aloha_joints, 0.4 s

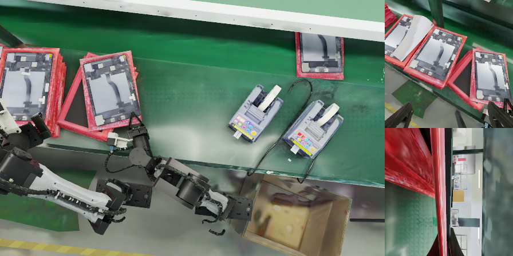R joints 67 117 39 71 42 -82, 281 177 97, 91 41 -9, 10 -1 99, 8. L joints 67 77 112 -86 26 28, 172 406 384, 62 35 -71, 50 -87 0, 93. Camera 74 -61 1219, 17 2 -99, 12 -99 0
[1.173, 1.342, 1.952, -1.509, 0.450, 0.489, 1.00, 1.167, 2.041, 0.685, 1.235, 0.741, -1.435, 0.08]

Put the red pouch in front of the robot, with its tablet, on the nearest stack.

[1.173, 1.342, 1.952, -1.509, 0.450, 0.489, 1.00, 1.160, 1.921, 0.714, 0.902, 0.707, -1.345, 0.22]
